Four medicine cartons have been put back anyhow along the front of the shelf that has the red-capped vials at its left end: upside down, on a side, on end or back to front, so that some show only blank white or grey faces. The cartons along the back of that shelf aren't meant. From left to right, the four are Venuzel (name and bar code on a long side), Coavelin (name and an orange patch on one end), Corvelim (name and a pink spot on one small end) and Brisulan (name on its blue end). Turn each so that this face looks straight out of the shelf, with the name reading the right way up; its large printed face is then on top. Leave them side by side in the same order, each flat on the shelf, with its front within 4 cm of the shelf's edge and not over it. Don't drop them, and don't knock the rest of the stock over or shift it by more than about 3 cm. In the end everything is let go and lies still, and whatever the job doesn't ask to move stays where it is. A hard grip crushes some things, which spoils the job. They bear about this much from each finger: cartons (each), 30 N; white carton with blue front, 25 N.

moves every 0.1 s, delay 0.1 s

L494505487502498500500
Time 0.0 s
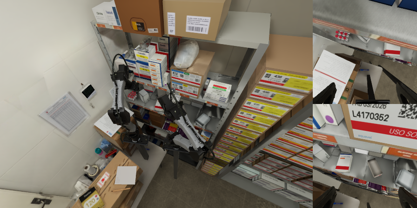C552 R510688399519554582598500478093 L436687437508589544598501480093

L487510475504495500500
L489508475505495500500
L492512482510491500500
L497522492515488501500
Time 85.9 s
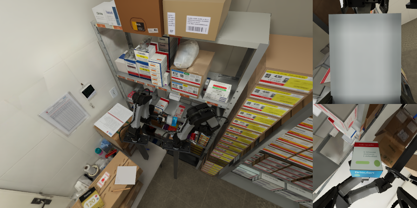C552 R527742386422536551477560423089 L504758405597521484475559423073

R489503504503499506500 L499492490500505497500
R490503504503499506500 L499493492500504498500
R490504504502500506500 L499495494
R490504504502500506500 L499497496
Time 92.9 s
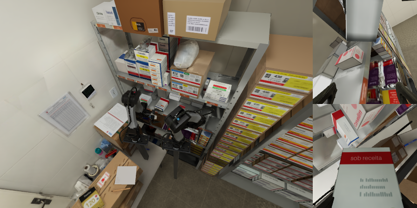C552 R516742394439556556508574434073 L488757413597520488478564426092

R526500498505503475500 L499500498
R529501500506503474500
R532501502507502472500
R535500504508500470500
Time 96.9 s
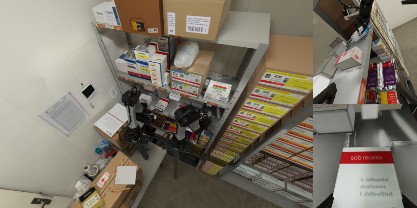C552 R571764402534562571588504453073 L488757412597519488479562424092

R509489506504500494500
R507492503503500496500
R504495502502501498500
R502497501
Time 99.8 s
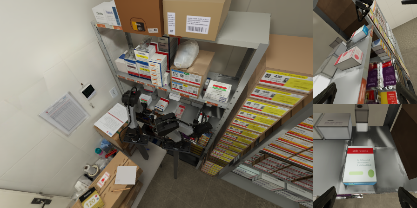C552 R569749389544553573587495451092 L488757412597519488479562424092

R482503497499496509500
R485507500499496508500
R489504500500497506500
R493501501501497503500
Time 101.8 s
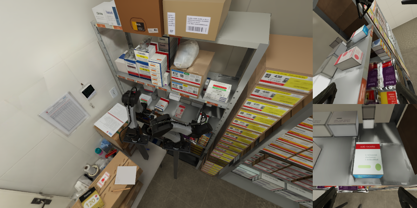C552 R564748387537557574589501454092 L488757412597519488479562424092

hold
hold
hold
hold
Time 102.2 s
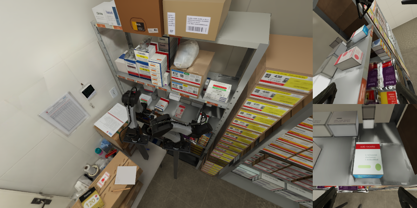C552 R564748387537557574589501454092 L488757412597519488479562424092

done
